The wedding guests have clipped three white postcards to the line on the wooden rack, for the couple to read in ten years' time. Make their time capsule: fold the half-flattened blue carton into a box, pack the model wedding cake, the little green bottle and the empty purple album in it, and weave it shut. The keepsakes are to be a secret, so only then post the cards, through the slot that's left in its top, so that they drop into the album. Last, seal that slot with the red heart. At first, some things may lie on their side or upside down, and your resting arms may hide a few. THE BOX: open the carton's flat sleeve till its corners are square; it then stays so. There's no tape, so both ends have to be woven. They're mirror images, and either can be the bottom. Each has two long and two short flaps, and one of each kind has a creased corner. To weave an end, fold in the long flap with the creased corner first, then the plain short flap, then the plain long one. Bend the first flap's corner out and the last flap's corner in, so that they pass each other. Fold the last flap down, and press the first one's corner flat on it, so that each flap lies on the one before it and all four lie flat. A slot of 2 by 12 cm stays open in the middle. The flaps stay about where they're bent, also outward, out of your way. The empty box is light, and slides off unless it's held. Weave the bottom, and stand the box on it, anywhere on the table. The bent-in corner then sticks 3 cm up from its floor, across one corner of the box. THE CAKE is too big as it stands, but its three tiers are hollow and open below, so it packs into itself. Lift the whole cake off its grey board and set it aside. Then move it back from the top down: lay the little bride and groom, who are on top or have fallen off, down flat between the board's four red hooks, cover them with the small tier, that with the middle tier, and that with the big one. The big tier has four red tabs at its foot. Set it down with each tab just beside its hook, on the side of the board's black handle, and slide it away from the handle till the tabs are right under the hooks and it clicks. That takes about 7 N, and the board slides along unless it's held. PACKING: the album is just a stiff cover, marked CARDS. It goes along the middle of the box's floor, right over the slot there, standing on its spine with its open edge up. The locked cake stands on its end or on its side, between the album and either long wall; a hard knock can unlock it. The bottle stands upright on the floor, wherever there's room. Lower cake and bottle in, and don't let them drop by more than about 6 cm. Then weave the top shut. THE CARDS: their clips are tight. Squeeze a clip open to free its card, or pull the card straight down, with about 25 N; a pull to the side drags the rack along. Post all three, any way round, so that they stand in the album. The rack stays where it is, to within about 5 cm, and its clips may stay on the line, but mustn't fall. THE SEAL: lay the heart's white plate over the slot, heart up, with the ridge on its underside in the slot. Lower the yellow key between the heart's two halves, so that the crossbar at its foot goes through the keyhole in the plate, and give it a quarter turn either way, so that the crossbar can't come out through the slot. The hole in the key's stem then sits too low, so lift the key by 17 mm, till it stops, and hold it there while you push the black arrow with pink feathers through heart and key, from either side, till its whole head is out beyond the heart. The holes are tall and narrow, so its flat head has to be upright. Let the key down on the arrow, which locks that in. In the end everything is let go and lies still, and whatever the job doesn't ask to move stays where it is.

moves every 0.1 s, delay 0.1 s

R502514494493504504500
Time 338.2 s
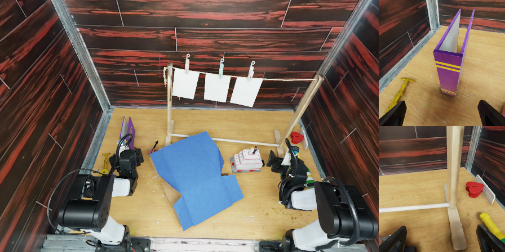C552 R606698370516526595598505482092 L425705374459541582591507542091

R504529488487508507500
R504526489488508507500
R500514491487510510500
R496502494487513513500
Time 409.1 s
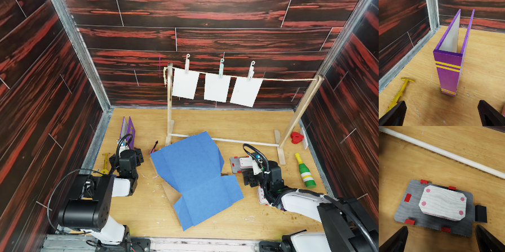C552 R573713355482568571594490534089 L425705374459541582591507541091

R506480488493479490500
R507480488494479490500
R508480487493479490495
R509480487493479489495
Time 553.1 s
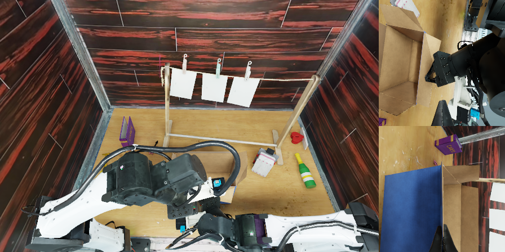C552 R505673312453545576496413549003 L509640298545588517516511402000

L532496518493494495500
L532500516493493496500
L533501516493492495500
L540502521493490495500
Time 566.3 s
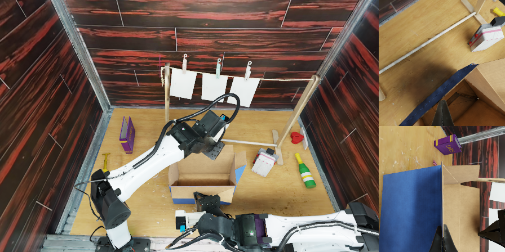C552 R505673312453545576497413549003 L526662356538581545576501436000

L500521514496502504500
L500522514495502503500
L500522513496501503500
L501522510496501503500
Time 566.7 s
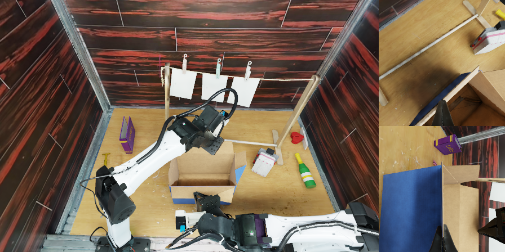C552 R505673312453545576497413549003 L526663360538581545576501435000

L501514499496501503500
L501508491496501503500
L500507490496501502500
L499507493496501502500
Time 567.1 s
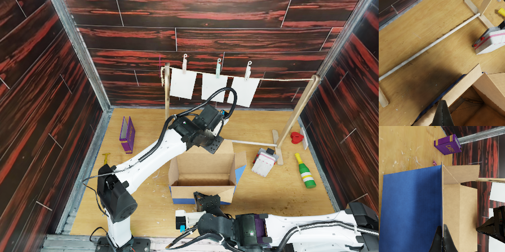C552 R505673312453545576497413549003 L526664360537582544576501435000

L500507494496500502500
L500507495497500502500
L500507495497500501500
L500508495497500502500
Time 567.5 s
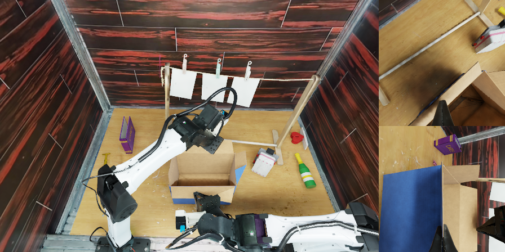C552 R505673312453545576497413549003 L526664360537582544576501435000

L500508496497500502500
L500508496497500501500
L500506498
L501505500
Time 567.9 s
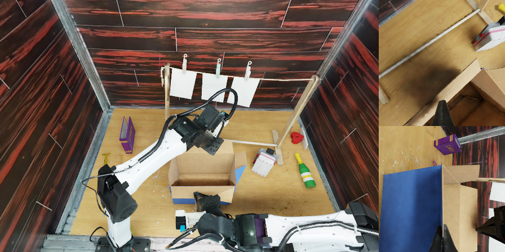C552 R505673312453545576497413549003 L526664359536583543575501434000

L501505500
L500505500
L500504500
L500503500
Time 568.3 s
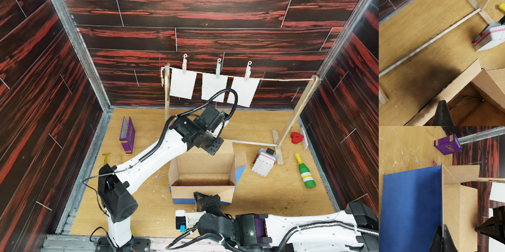C552 R505673312453545576497413549003 L526665359535583542576501435000

L500502500
L500502500
hold
hold
hold
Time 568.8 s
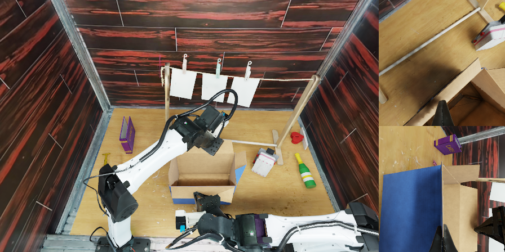C552 R505673312453545576497413549003 L526665359535584542576501435000

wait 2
R500500500500500500527 L497498497499500502500
R500500500500500500527 L494495494497500504500
R500501500500500500519 L497487498499500502500
L502477503502500498500
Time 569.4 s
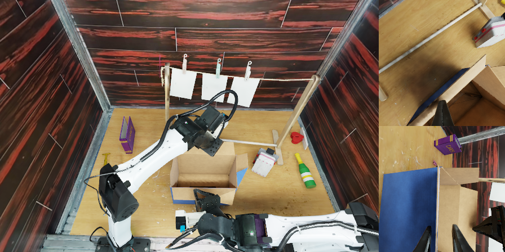C552 R505673312453545576497413549029 L525666358533586539576501435000

R508500496500502499500 L503478503503500497500
R517500492500504497500 L501484502503500498500
R524495483500505497500 L500492501
R528489477501505498500 L500494501
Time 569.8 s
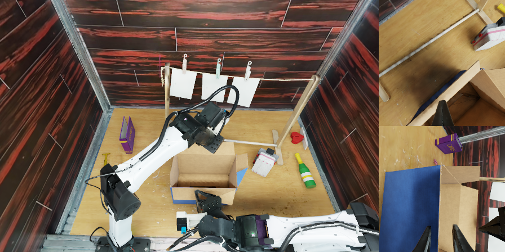C552 R508673309455546576495413549029 L526662359535584541576501435000

R530486479499509504500 L500494501
R532487485498513509500 L500494501
R537493494497519513500 L500494500
R540497499496522514500 L501494501
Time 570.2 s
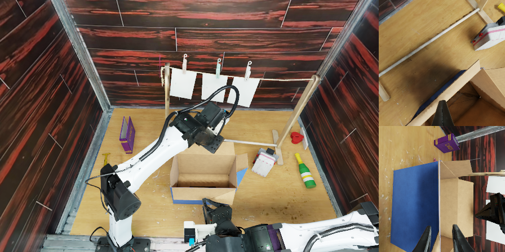C552 R514667302456544578505414551029 L526662359535584541576501435000

R543498504496524515506 L500496500
R544495507496525515506 L500497500
R544492509497525516507
R543489510498524516500
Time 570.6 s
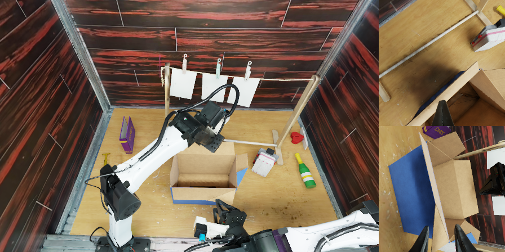C552 R524666302466544583530421554036 L526661359535584542576501435000

R540488513498523515507
R536488515499522514505
R533489519500521514507
R531490522500521514500
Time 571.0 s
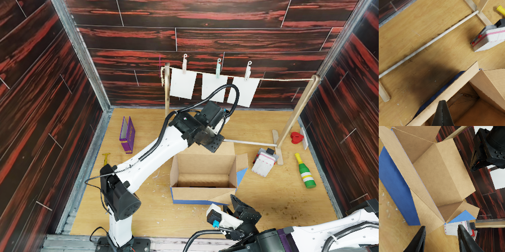C552 R533662304475543587554432549045 L526661359535584542576501435000

R533493526501522514507
R534492527501522515505
R535495525501522515500
R536499524501523514500
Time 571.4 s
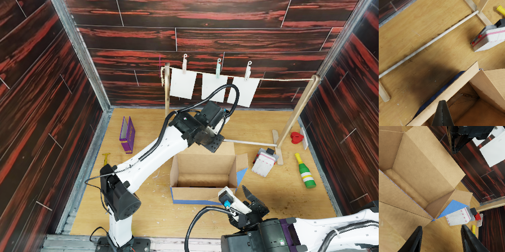C552 R541660312488543589575445537052 L526661359535584542576501435000

R537505522501522513500
R538511520500522512500
R537515520499520511500
R534518519498519511500
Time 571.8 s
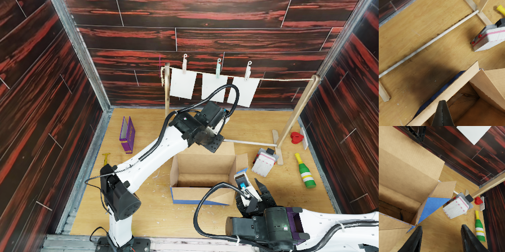C552 R552661320502543590589459518052 L526661359535584541576501435000

R530522521496518512500
R525524522495517512500 L500498500
R523524525494516513500 L500498500
R521524526493515512500 L500498500
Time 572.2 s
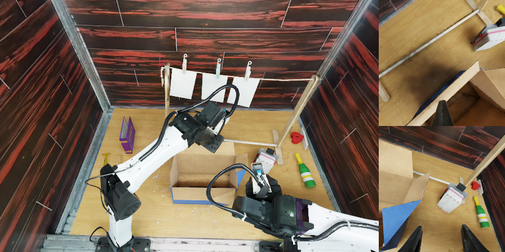C552 R563666327515547587597474497052 L526661359535584541576501435000

R520523528492515513500 L500498500
R519522529491515513500 L500498500
R517521529491515513500
R516521529490515513500
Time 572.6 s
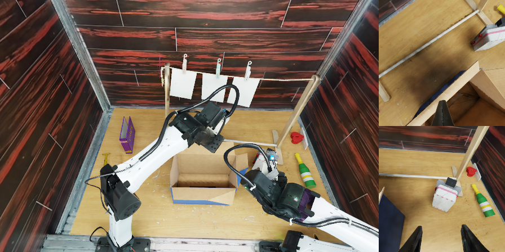C552 R574670337526555579596489476052 L526661359535584542576501435000

R513520530489515513500
R510514529489515514500
R503508521493510511500
R500507518495506509500
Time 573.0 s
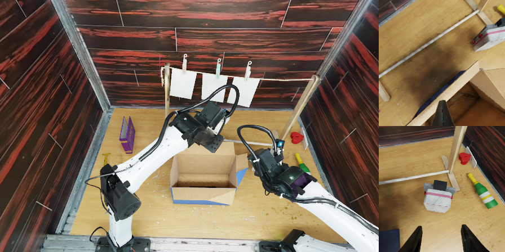C552 R580673347533565568591497458052 L526661359535584542576501435000

R500508515496505506500
R501507517497505505500
R502507516498505504500
R501506513498503504500
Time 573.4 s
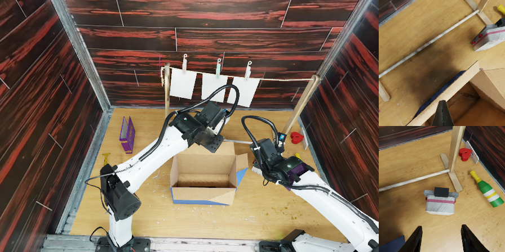C552 R581675352533568565589501454052 L526661359535584542576501435000

R500505510499502503500
R501505508498502502500
R503507506497503500500
R505509505497503499500
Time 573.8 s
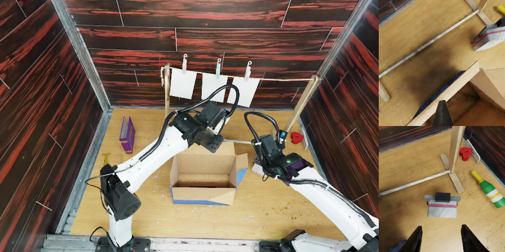C552 R582675354533569564588503452052 L526661359535584542576501435000

R507510504497503499500
R506509502497503499500
R503508501497502499500
R501508501497501499500
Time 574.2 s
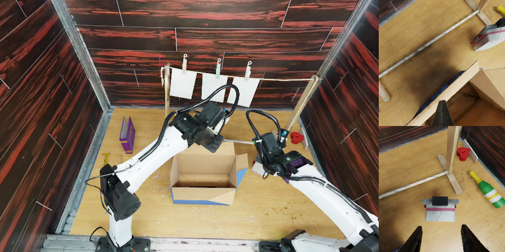C552 R583676355535570563586502450052 L526661359535584542576501435000

R501507500
R501506500
R501506500
R501505500
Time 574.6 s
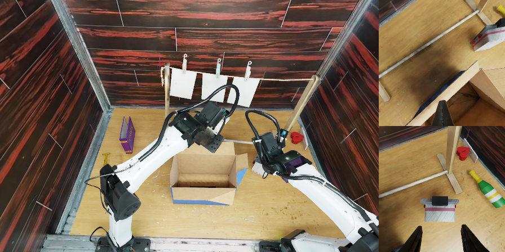C552 R583676355535570562586501450052 L526661359535584542576501435000

R500504500
R500502499
hold
hold
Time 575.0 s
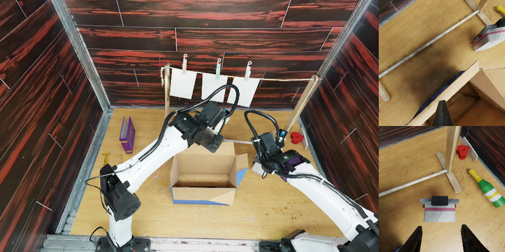C552 R583677355535571561586501449052 L526661359535584542576501435000

hold
R505512506498501500500
R509521512496502499500
R508522513497502499500
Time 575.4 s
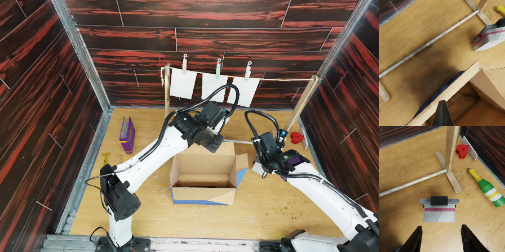C552 R585679357537571560585501447052 L526661359535584542576501435000

R506523513
R505520512
R506518513
R505516512
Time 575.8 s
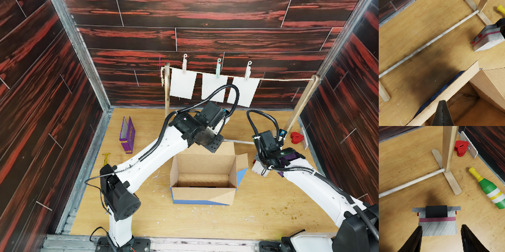C552 R588685360538573557584500445052 L526661359535584542576501435000

R502514510
R501512508
R502510505
R501508502
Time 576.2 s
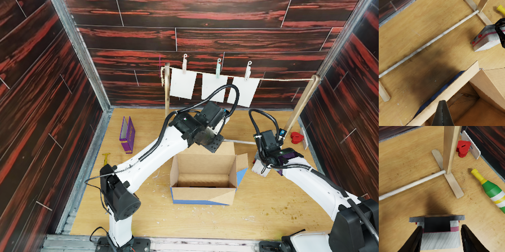C552 R589687363538572558584500445052 L526661359535584542576501435000

R500507501
R500507500
R500507499
R499502502500499500500
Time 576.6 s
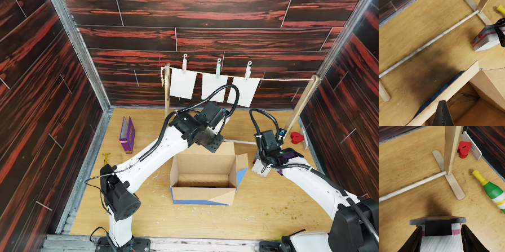C552 R589687363537572559584501446052 L526661359535584542576501435000

R499496505501499500500
R498494505502499501460
R499493505502499501460
R499493505502500501467
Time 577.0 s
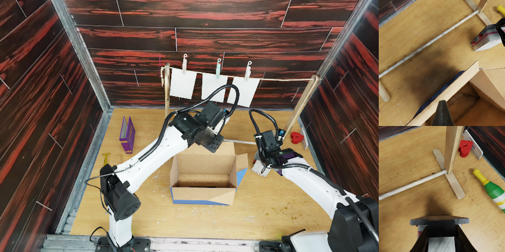C552 R589688363537572558585500447030 L526661359535584542576501435000

R499493505502500501471
R499493505502500501471
R499493504502500501471
R499493504
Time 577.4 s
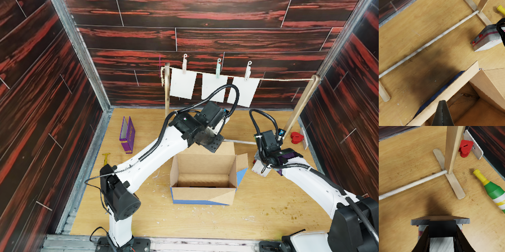C552 R589688364536573558585500447030 L526661359535584542576501435000

R499494504
R500494503
R500496502
R501498501
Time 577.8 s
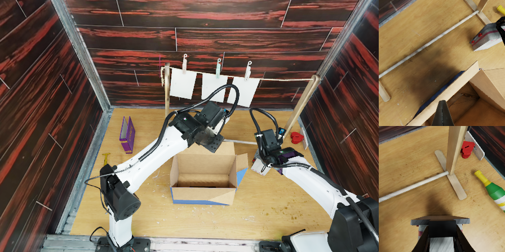C552 R588687365536572559585502447030 L526661359535584542576501435000

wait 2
R502495497499500498490 L489498501499497500500
R503491493496500497490 L478496502499494501500
R500479495495499498490 L465493506499491501500
R498470498495497499490 L454494509499488501500
R497473499495497499490 L456500509498489501500
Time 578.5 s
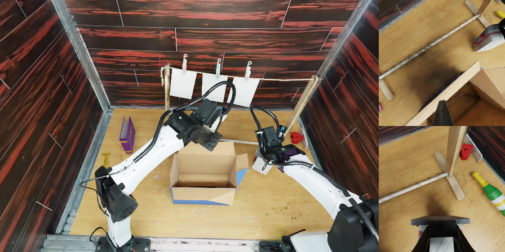C552 R588680365536573559585501448030 L520656361535582546579501438000

R493475500495496500490 L458508509497489502500
R491477500494496500490 L462512509496490502500
R488473503495496500490 L461515511496489502500
R484468504497495500490 L460514512497489502500
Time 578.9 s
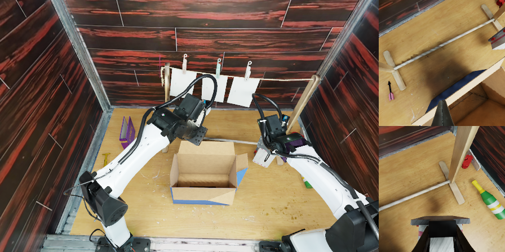C552 R586669368534573560586502449030 L507655364530582549585501447000

R480468503498494500490 L460513512497489501500
R477470502497494500490 L461511512498490500500
R483482499497495499490 L471510510498492500500
R483483499497495499490 L473511509498493500500
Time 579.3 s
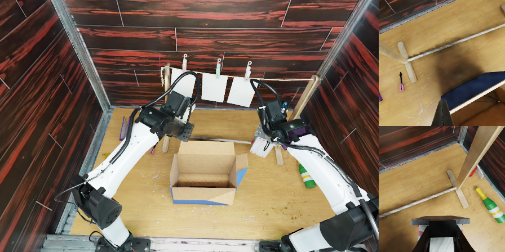C552 R580655372530571564589504454030 L495656369523582552590501457000

R481481498498495499490 L472512509498493500500
R476472501499493499490 L465514510498491501500
R481478501500495499490 L472513508498493500500
R483478498500494499490 L479511505498495500500
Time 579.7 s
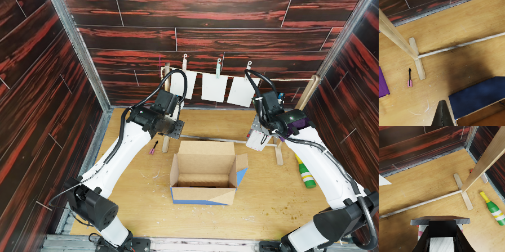C552 R573646374525570567591506459030 L486657372519582554594501466000

R484478497500494498490 L483511503497496500500
R479471498501492498490 L482512502497496501500
R483478498501494498490 L485513501497497501500
R484478494501494498490 L491512499497498501500
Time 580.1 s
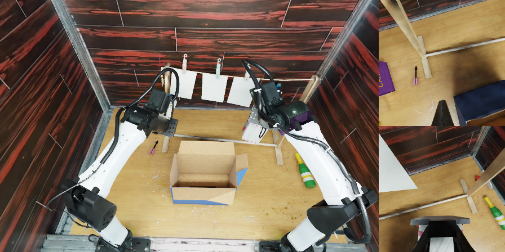C552 R567636375520567572594509466030 L481658373516582554595501470000

R484478491500493498490 L496510499
R480471490501492498490 L497509499
R478469485503491499490 L497509499
R478472479502491499490 L497510499
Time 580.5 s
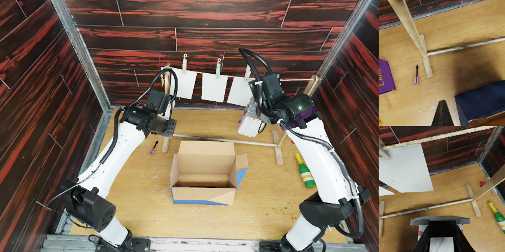C552 R561625373513563576596512474030 L481658373516583554595501470000

R480478476501492499490 L497508500
R478482474502493500490 L498505500
R477488471502494501490 L499502500
R476490470502494502490 L500502500
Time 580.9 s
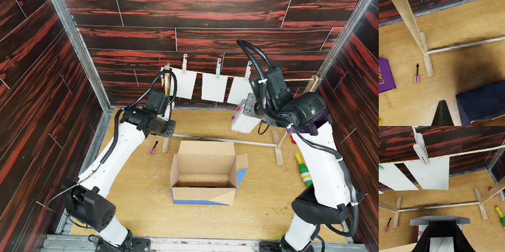C552 R552616366504560580598514485030 L480660373515583553596501471000

R476492467503495504490 L500502500
R478493464503497505490
R479498463502497505490
R479503466501498504490
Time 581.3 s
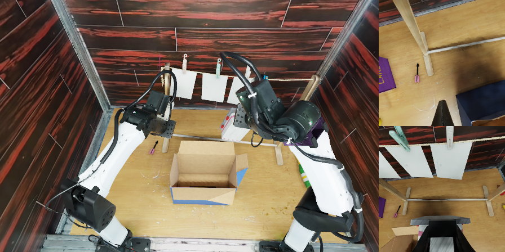C552 R541616355495560580599516494030 L480660373515583553596501471000

R480511469499499503490
R478515472498499502490
R486511481
R487515486498501500490
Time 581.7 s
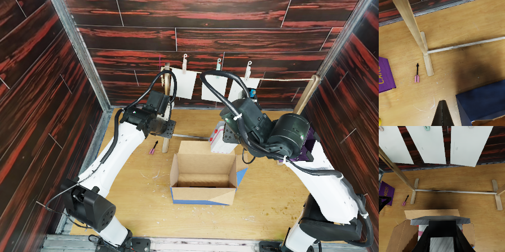C552 R532621346489563577599516500030 L480660373515583553596501471000

R486520488498502498490
R480529487496501496490
R482523489497500497490
R481527497497501495490
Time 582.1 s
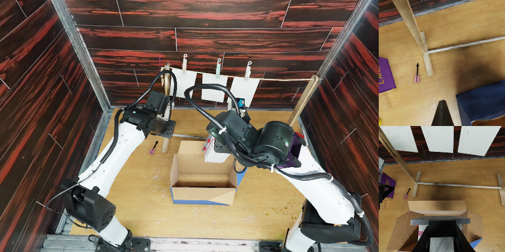C552 R526627342489566574599514501030 L480660373515583553596501471000

R479533503496502493490
R474540504495501491490
R472543509495501490490
R475541511496502490490
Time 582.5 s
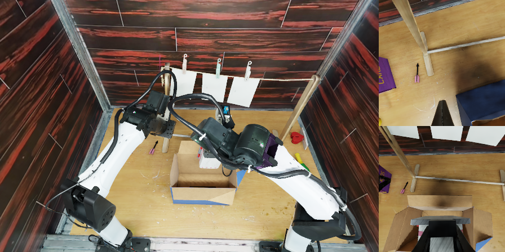C552 R520637343495571571600507501030 L480660373515584553596501471000

R479534512497502492490
R483526512499502496490
R487517511
R490511509502502501490
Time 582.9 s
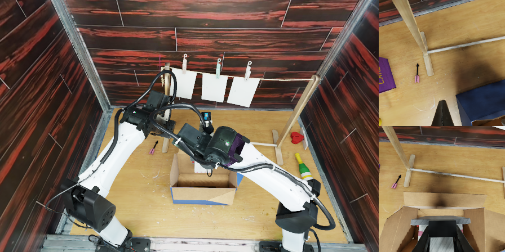C552 R513646347499573568600500500030 L480660373515584553596501471000

R492513508
R494515507
R498517505500502497490
R501518503499502495490
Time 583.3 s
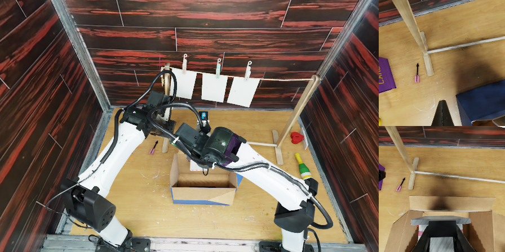C552 R511648348498572569600503500030 L480660373515584553596501471000

R504517501499502495490
R505515500499502495490
R506515500499502495490
R506509500500502496490
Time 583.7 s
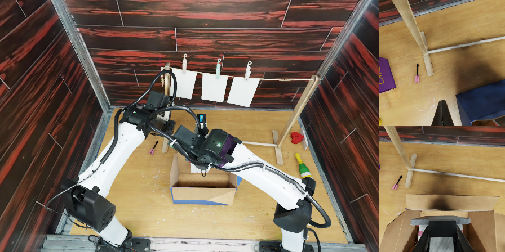C552 R511651348501574568600499500030 L480660373515584553596501471000

R505506501500502497490
R505504501
R505504501
R505504500
R504504500
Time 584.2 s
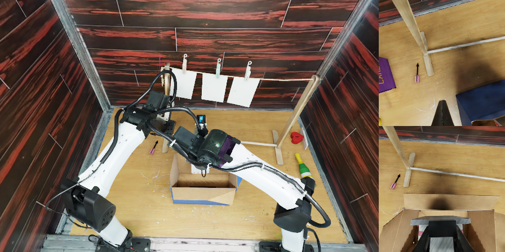C552 R511652348501574567600499500030 L480660373515584553596501471000

R504503500
R504502500
R503502500
R502501499
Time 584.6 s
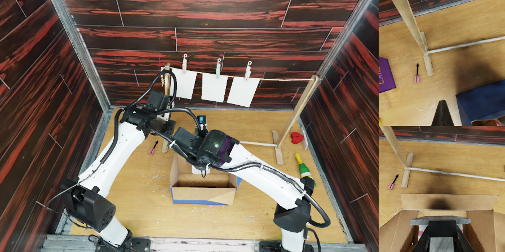C552 R512653349503574567600497498030 L480660373515584553596501471000

hold
hold
hold
hold
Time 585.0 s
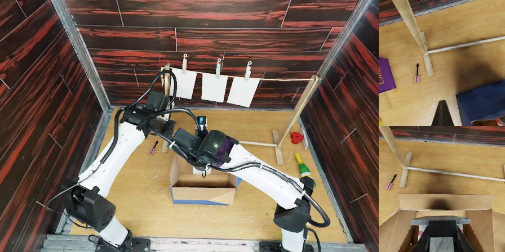C552 R512653349504574567600496498030 L480660373515584553596501471000

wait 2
R498508496501500501490
R496518492502501502490
R497529493502501503490
R495527493504501506490
